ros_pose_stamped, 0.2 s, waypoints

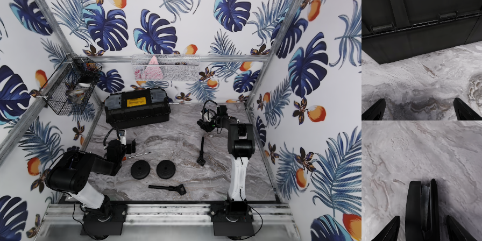R 535 -226 23, 47 47 -75, 70 -72 -1, 63. L 378 272 69, 91 2 -42, -2 -100 -8, 92. Camera -125 -60 894, 63 0 -78, 0 -100 0
right_pose: {position: {x: 0.5352, y: -0.2264, z: 0.0233}, orientation: {x: -0.867, y: -0.350, z: -0.326, w: 0.140}}
right_gripper: {position: 0.0632}
left_pose: {position: {x: 0.3778, y: 0.2723, z: 0.0693}, orientation: {x: -0.843, y: 0.031, z: -0.536, w: 0.029}}
left_gripper: {position: 0.0922}

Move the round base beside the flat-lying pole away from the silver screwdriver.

right_pose: {position: {x: 0.5356, y: -0.2214, z: 0.0257}, orientation: {x: -0.861, y: -0.356, z: -0.330, w: 0.150}}
right_gripper: {position: 0.0643}
left_pose: {position: {x: 0.3778, y: 0.2723, z: 0.0694}, orientation: {x: -0.843, y: 0.031, z: -0.537, w: 0.029}}
